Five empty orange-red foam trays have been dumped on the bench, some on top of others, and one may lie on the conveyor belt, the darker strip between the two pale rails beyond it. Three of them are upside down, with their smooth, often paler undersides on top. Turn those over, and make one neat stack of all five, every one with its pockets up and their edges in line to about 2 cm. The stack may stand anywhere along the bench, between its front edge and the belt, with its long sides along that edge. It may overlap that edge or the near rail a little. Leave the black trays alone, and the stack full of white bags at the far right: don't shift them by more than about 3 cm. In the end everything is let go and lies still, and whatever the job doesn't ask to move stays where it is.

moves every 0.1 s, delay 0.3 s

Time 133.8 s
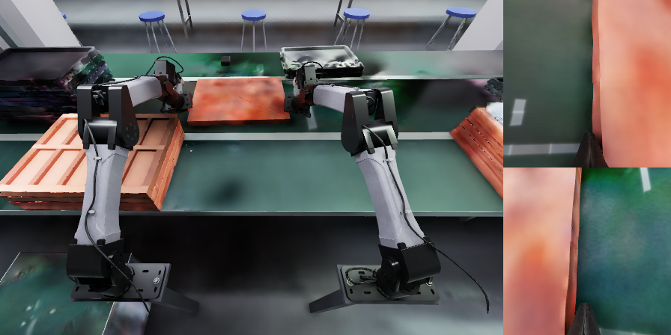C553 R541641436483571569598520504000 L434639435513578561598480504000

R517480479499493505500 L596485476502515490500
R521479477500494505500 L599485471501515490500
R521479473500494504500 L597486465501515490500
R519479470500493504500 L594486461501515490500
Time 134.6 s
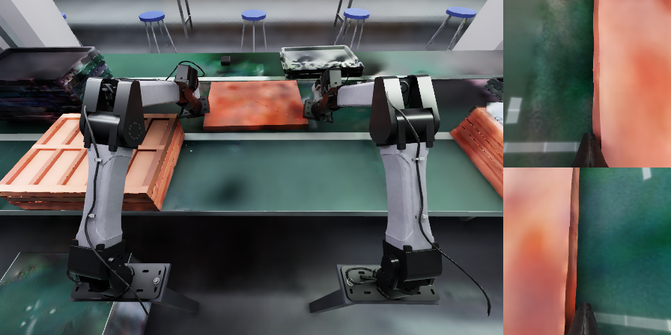C553 R559642423482575563597522501000 L453639426512577563598482503000

R515481446500495503500 L576488430498516489500
R517481443499496503500 L574490425497517489500
R517481440500498502500 L570492418496517489500
R515482437500498502500 L563492417496517489500
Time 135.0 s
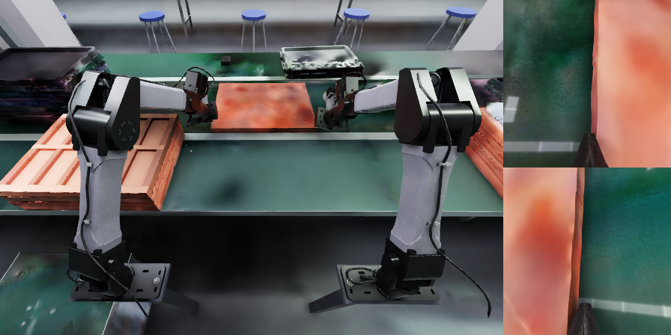C553 R566642408479578559597525502000 L461637416511574566598483504000

R511484434500498501500 L554493415496516489500
R512483436502499500500 L529485428501509491500
R513483437503501500500 L504474444506502492500
R511484437503502500500 L495470451509498493500
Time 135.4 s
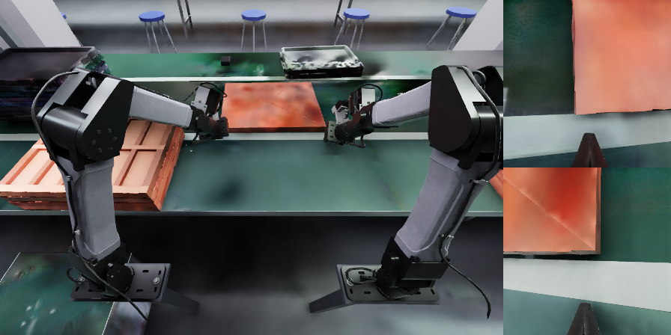C553 R568641385476581553596527502000 L476640390521578559598479493000

R506486438503501499500 L494473451509498494500
R503488439502501499500 L496476449509499495500
R501491440501502499500 L492478453509498495500
R500495440499502499500 L489480458509497495500
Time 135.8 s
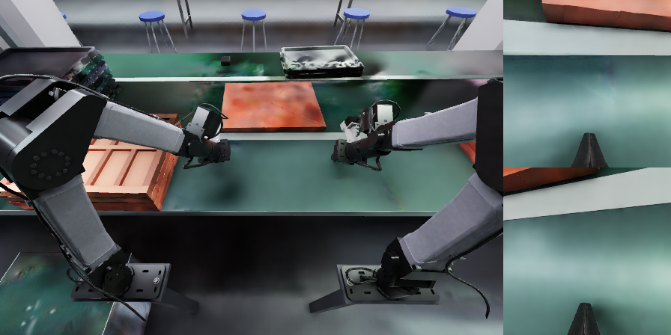C553 R569639362475582551596528502000 L478640366528579554596474488000

R498500442496502500500 L489481463508496496500
R498503445495503500500 L489483467507496496500
R497505452494503500500 L490485473506496497500
R498507456493504499500 L488489476505496498500
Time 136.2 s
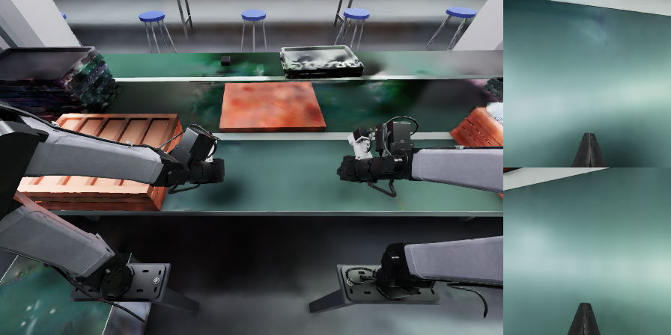C553 R568635344475580555596528503000 L475638346531578555595472485000

R501507466493504499500 L488493483504496500500
R504509473493505498500 L488496488503496501500
R508515481494505498500 L490502495502496501500
R509520485495505497500 L492508498502496501500
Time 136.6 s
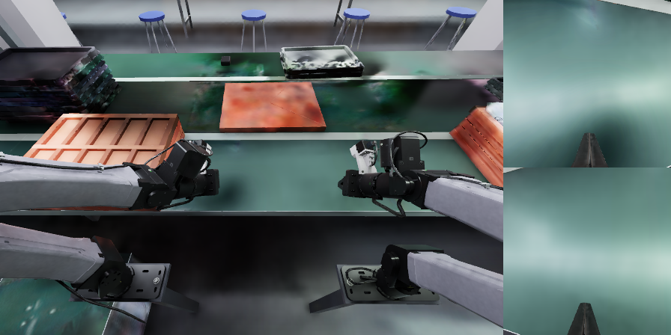C553 R565634332473579554595530505000 L474634336534574558594469484000

R513519489495506495500 L488510499502496503500
R516514494497507494500 L485511501502495505500
R519509499499508493500 L483508503503494506500
R521507499500509492500 L481506504503493507500
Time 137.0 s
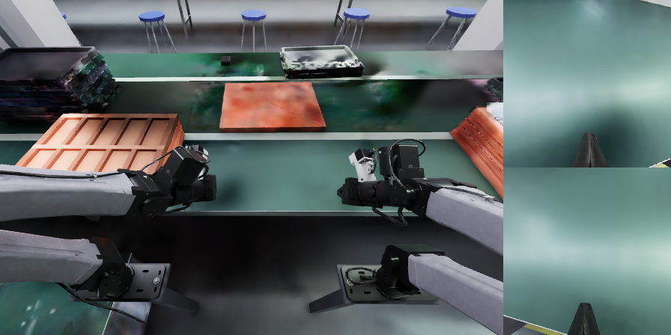C553 R564637327473582550595530503000 L472636333532575557594470486000

R528506499500509492500 L474505504503494506500
R534504498500508492500 L467504503502494506500
R530503498500507494500 L472502502502496505500
R520503496500503494500 L484496502503498504500
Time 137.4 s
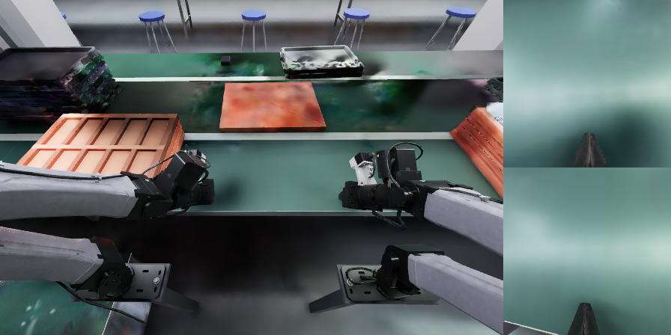C553 R566639326477584549596527500000 L469640333527577558596474489000

R510503495499501495500 L493495502504501503500
R508503495499501496500 L494496501503501503500
R508503495499501496500 L494496501503500503500
R509504495499502496500 L494496501503500502500
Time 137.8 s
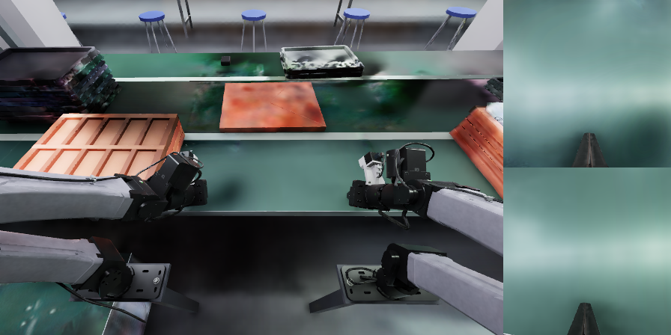C553 R572639327482584551597524494000 L463641333522578558597477494000

R507503495499502497500 L494497501503500502500
R506503495498502498500 L494499500
R505502496 L496500501
R503502497 L498500501
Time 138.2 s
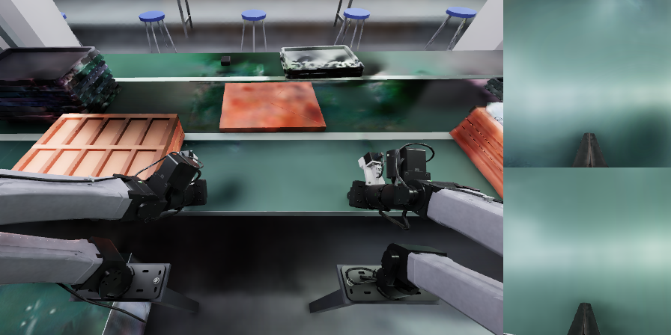C553 R572640327483584551597523495000 L463641333522578559597478493000

R501501498
hold
hold
hold
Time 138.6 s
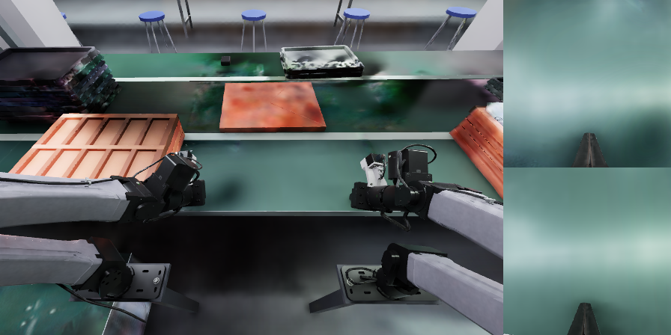C553 R574640326485585550598521493000 L462641333521577560598479493000

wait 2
R501483496498499501500 L489492490494500505500
R502467491496498501500 L478485480489500510500
R506450525501498500500 L490459508495499508500
R508442559505498500500 L508439541503498505500
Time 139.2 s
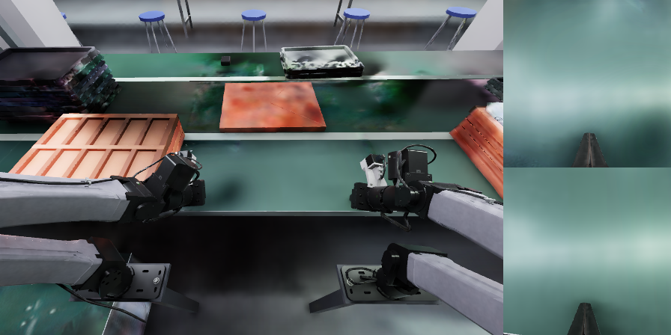C553 R574640325485586549598521493000 L461641333520578560598480493000

R504467573498497501500 L520452566503498504500
R500493573490496502500 L523475574500499506500
R497504572489495503500 L516499575497500505500
R496500575491495502500 L513505576498501502500
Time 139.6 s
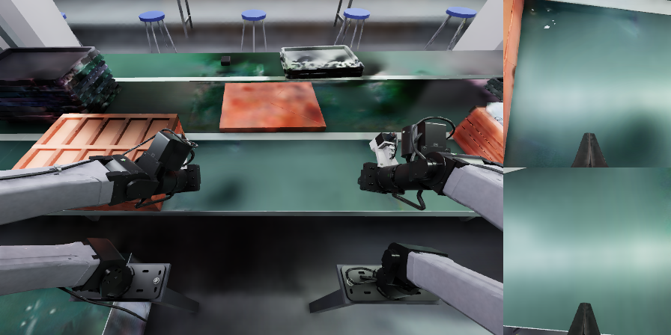C553 R577626334487585550598520493000 L460626340516578561599483496000

R496495580493495502500 L508503577501501498500
R495496581493495502500 L508500580504501495500
R495501581494495502500 L509500582506502494500
R494506579494496502500 L511502584506503494500
